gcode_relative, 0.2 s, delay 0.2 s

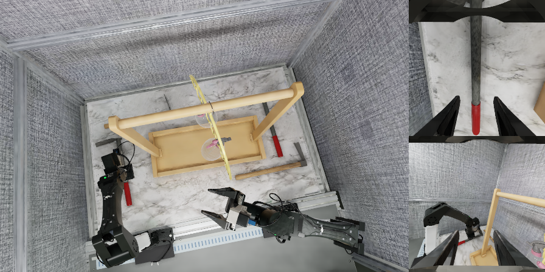R 143 14 497, 44 88 19, 87 -47 14, 59. L 330 388 72, 23 19 -95, 5 -98 -18, 59. Camera 179 16 1168, 22 -4 -97, -18 -98 0

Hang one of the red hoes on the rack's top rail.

T1 G91 G1 X-0.4 Y0.9 Z-0.9 A0.0 B0.0 C0.0 S59.9
T2 G91 G1 X0.0 Y0.0 Z0.0 A0.0 B0.0 C-0.3 S59.4
